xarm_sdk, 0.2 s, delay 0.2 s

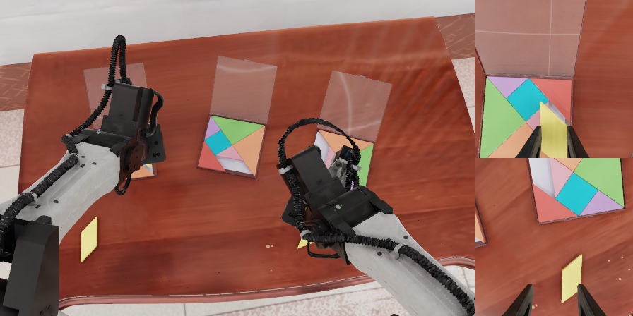R 231 -133 63, 33 -2 -94, -43 -89 -13, 44. L 367 174 42, 46 6 -88, 17 -99 2, 25. Camera 6 -6 858, 38 0 -93, 0 -100 0
right.set_servo_cartesian([230.5, -133.4, 63.1, -172.2, -17.7, -27.9])
right.set_gripper_position(399)
left.set_servo_cartesian([366.9, 173.6, 42.3, 178.8, -27.8, 10.2])
left.set_gripper_position(228)

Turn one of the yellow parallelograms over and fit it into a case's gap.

right.set_servo_cartesian([223.0, -136.9, 43.5, -174.5, -15.2, -26.6])
right.set_gripper_position(405)
left.set_servo_cartesian([366.8, 172.8, 42.3, 178.8, -27.8, 10.1])
left.set_gripper_position(131)
